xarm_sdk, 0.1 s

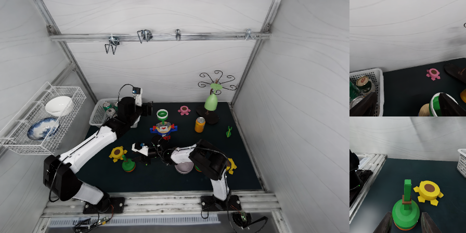R 214 159 134, -4 96 -26, 100 4 0, 38. L 441 100 336, 94 -24 -26, -25 -97 -1, 83. Camera -135 -60 882, 65 -1 -76, -2 -100 0
right.set_servo_cartesian([214.0, 159.4, 134.1, -179.8, -74.9, 91.9])
right.set_gripper_position(361)
left.set_servo_cartesian([441.3, 99.9, 336.4, -177.7, -75.1, -16.8])
left.set_gripper_position(801)

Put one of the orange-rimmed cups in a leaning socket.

right.set_servo_cartesian([214.5, 165.9, 132.6, -179.2, -74.7, 91.1])
right.set_gripper_position(369)
left.set_servo_cartesian([441.3, 99.9, 336.4, -177.8, -74.9, -16.6])
left.set_gripper_position(811)
